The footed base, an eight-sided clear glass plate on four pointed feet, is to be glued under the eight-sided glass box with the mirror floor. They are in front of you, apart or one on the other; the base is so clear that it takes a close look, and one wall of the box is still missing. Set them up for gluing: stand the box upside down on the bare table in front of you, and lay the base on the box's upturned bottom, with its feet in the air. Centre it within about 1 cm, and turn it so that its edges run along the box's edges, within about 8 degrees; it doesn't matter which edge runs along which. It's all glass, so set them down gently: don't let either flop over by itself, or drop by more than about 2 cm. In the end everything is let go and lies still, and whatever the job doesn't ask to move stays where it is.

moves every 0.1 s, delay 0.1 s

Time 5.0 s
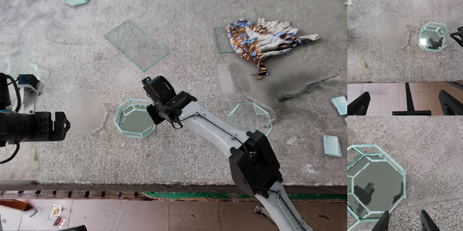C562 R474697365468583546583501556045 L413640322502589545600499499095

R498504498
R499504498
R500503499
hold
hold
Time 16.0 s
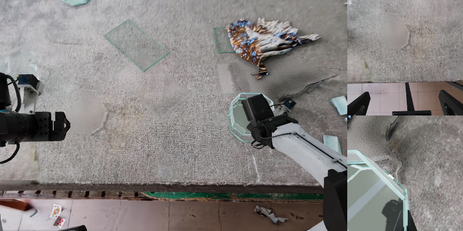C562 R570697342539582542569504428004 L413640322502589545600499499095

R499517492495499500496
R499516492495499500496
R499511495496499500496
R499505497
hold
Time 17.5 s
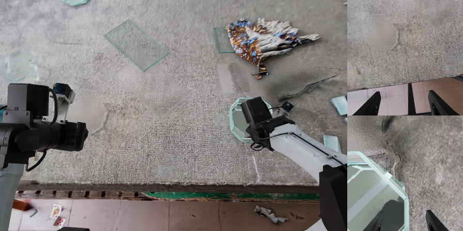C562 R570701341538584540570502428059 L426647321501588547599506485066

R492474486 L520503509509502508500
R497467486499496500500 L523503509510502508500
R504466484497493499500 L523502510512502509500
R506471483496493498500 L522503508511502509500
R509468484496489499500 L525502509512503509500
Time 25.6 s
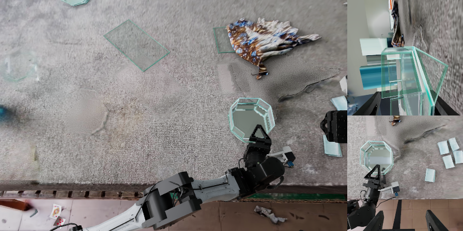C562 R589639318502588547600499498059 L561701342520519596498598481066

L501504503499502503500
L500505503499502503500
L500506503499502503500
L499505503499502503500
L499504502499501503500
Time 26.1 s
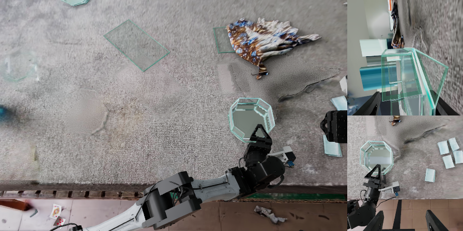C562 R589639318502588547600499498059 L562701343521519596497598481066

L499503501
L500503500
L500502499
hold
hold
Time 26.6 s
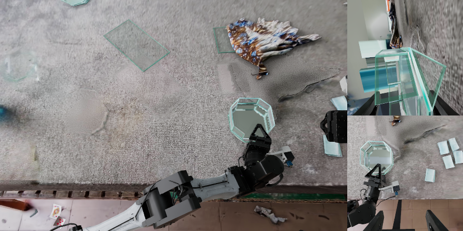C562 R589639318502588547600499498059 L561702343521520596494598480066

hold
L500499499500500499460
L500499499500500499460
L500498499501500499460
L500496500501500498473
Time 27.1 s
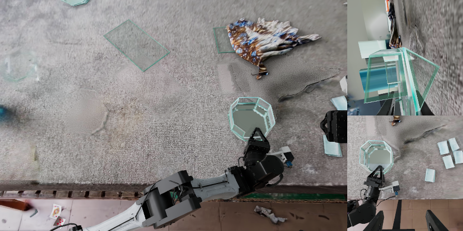C562 R589639318502588547600499498059 L561703343521521595494598480023

L500493500502500497482
L499499499501500500493
L499499498501500500493
L499498498501500500494
L499497498502501499494
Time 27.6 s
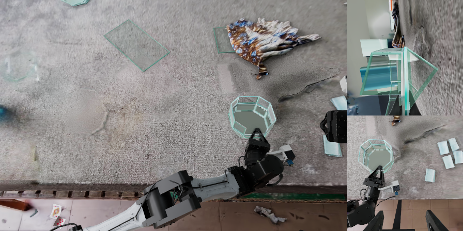C562 R589639318502588547600499498059 L561701344521518596498598482007

L500496498
L499489498
L500482499
L496472499
L493462500
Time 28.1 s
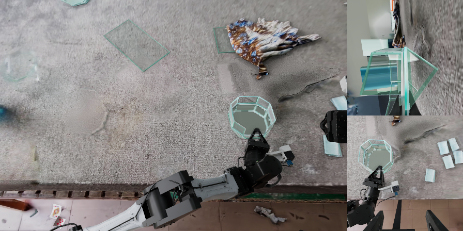C562 R589639318502588547600499498059 L561701344522517596499598483007

L487451502
L484440504
L484436506503499497494
L486431508505498494494
L492432507506498491494
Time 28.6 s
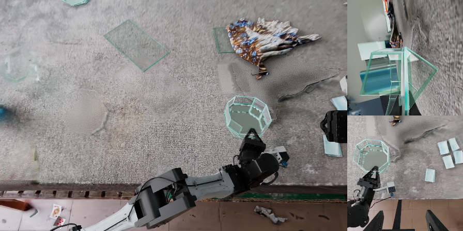C562 R589639318502588547600499498059 L556699343522524595489597478007

L497434505507498488494
L500435503508498487494
L501435503508498486494
L501435503508497486494
L501435503508497486494
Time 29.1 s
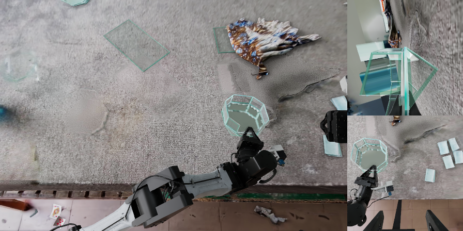C562 R589639318502588547600499498059 L555699344522525594486596477007

L501437503508497487494
L500445503507497488494
L500459503506497490494
L500476502504498493494
L501492501502499497494
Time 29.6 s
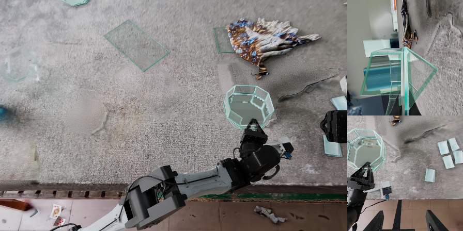C562 R589639318502588547600499498059 L555683345522518596497598483007

L502501500
L502503500
L503503500
L503503500
L503503500
L502504500
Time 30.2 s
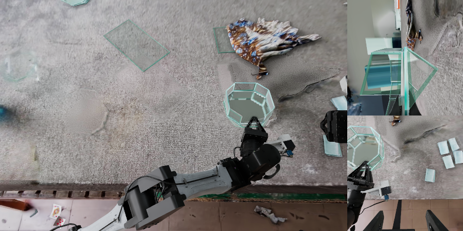C562 R589639318502588547600499498059 L555681345521516596499599484007

L501506500
L501507499
L501506499
L501506499
L487501503499500496494
L473495506499499491494
L468493507499499490494
L461478511500497485494
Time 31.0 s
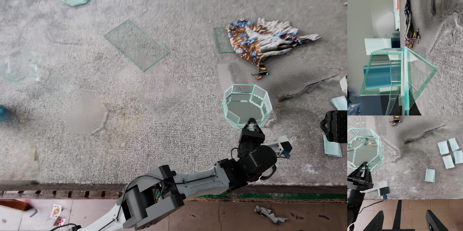C562 R589639318502588547600499498059 L552685345522518596499598482007

L460463513502497479494
L464458510503497478494
L477464506501496466494
L490475502498496456494
L498487498494495442494
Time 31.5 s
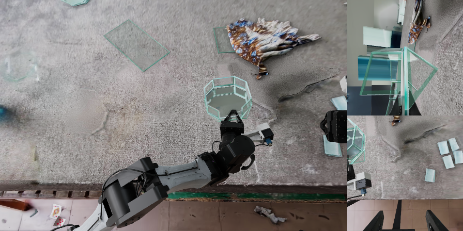C562 R589639318502588547600499498059 L539678351519515597521596481007

L498494497490494433494
L498494497489493425494
L498494497488493422494
L498494497488492419494
L498494497487492417494
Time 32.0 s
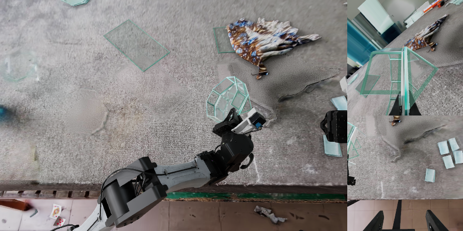C562 R589639318502588547600499498060 L538676351519514597583550476007

L498495497487492416494
L498495497487492415494
L498495497487492416494
L497495497487492417494
L497495497488492423494
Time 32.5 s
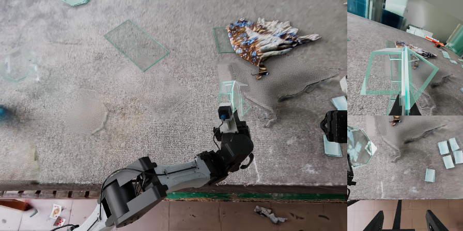C562 R589639318502588547600499498060 L538676351520514597589457488007

L497495497489493430494
L483498500492495446494
L469501504494496460494
L465502505497497472494
L459499511498497476494
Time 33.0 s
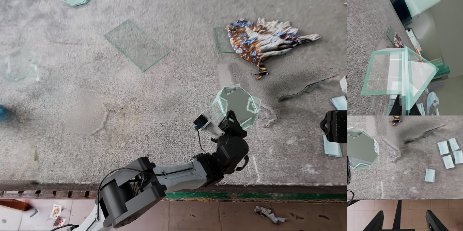C562 R589639318502588547600499498060 L534680351520516597546411505007

L459497512500497476494
L465495508501499478494
L467498507502499479494
L469502506502500479494
L472502505502501481494
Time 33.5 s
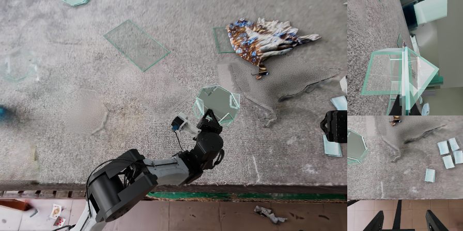C562 R589639318502588547600499498060 L518687356517517597529405511007

L472504505502500481494
L475504505502500482494
L479505504502501483494
L485505502502501486494
L491509501502502489494
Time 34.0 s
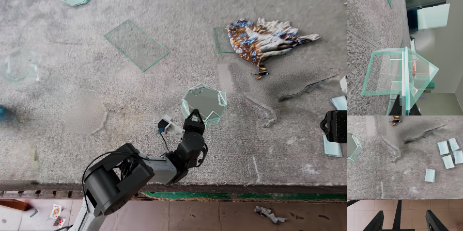C562 R589639318502588547600499498060 L507692359517515597514402513007

L495514499501502492494
L496520498500502494494
L495523497499502496494
L494520497499501497494
L495518497499501497494
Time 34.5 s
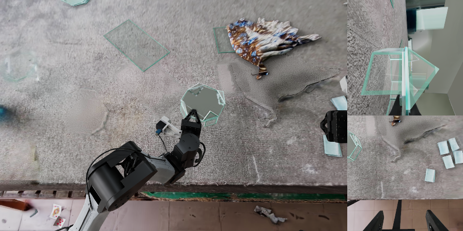C562 R589639318502588547600499498060 L506694360518513597508401512007

L495516498500501497494
L496517498500501497494
L496518498
L496515498
L496510498
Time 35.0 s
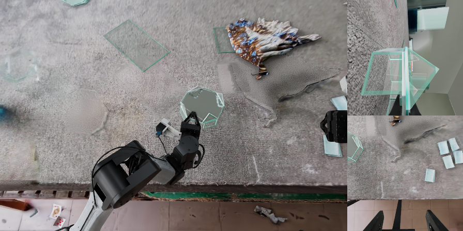C562 R589639318502588547600499498060 L506698360518513597508401512007

L496507498500501497494
L496506498500501497494
L496507498
L496508498
L497508498
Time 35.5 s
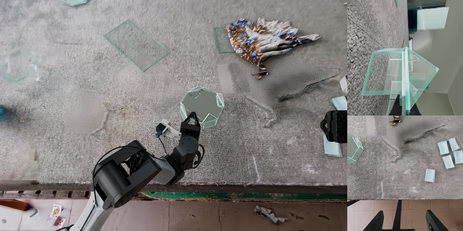C562 R589639318502588547600499498060 L506698360519513597507401511007

L498508498
L499505498
hold
hold
hold
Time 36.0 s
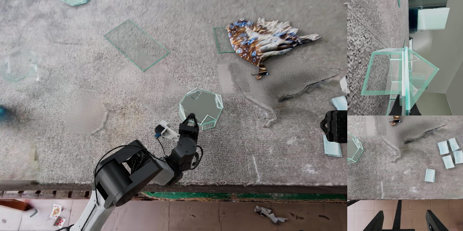C562 R589639318502588547600499498060 L505700359520513597505401512007

hold
L500501500500500501540
L500501500500500501540
L500503500499500502540
L499509499497500504523
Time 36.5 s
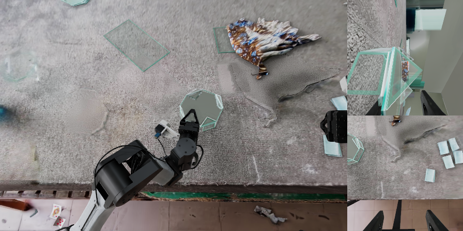C562 R589639318502588547600499498060 L505698360520509598502400509049

L499510499497500504516
L499510499497500504505
L499511499496500505500
L499511499496500505500
L499510499496500505500
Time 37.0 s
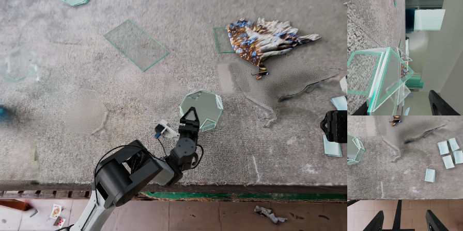C562 R589639318502588547600499498060 L505697360520509598501400509068

L499509500497500504500
L499507500498500503500
L499503492
L498501484
L495500473
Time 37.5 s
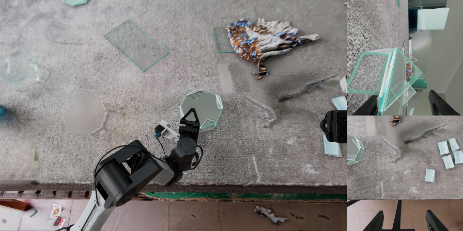C562 R589639318502588547600499498060 L505700359519513597505401512068

L494494466
L496482462502499497500
L495477463503499497500
L494478475503498496500
L493472476503497495500
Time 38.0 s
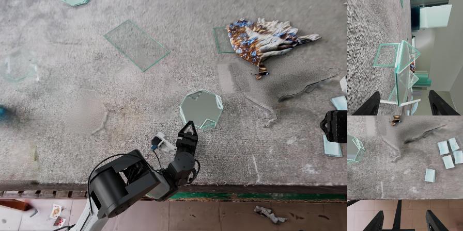C562 R589639318502588547600499498060 L503699346521515597509401514068

L492467473502497496500
L492467471501498497500
L494470473
L493486484
L493501491498498501500
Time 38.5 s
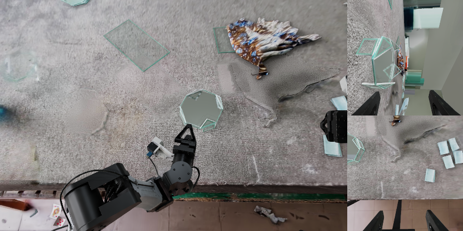C562 R589639318502588547600499498060 L501685337521510597504401510068

L494507495498498502500
L496506496
L496505496
L497505496
L498504496
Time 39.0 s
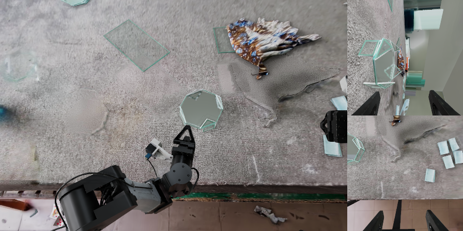C562 R589639318502588547600499498060 L500686336519512597505401511068

L499502498
hold
hold
hold
hold
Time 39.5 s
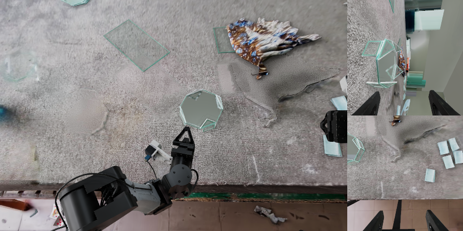C562 R589639318502588547600499498060 L500687336519512597505401511068

hold
hold
hold
hold
hold
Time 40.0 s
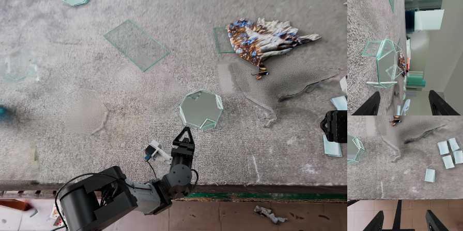C562 R589639318502588547600499498060 L500687336519512597505401511068

hold
hold
hold
hold
hold
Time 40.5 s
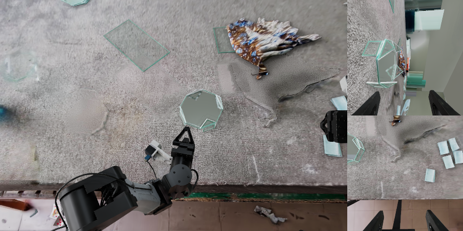C562 R589639318502588547600499498060 L500687336519512597505401511068

done
